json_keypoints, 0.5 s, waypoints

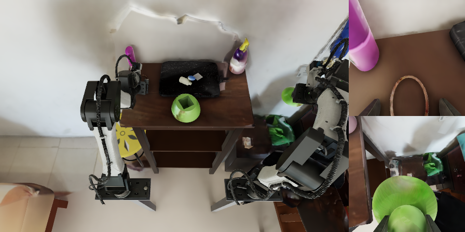R 317 -422 173, 54 -9 -84, -18 -98 0, 39. L 514 221 12, 84 -18 -51, -21 -98 0, 65. Camera -124 32 844, 46 2 -89, 1 -100 -2
{"right": {"points": [252.7, -410.9, 273.7, 322.3, -393.2, 173.2, 311.7, -451.2, 172.9]}, "left": {"points": [413.4, 242.5, 73.7, 505.4, 179.0, 12.6, 523.2, 262.5, 12.4]}}

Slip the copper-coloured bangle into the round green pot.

{"right": {"points": [252.8, -410.7, 273.4, 318.8, -412.2, 172.7, 315.1, -431.9, 172.6]}, "left": {"points": [414.4, 244.0, 70.8, 505.5, 179.7, 9.1, 523.9, 263.5, 8.6]}}
